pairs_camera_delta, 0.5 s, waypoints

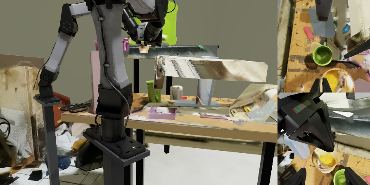R 32 -222 888, -18 19 97, 98 9 17, 60. L 28 -226 946, 55 83 -1, -20 13 -97, 6. Camera 238, 1 -98 -20

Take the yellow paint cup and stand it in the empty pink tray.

R: position x=-6 y=+5 z=+26 rotation rx=+0.7 ry=+0.6 rz=-1.0 grip=+1 | L: grip=-5
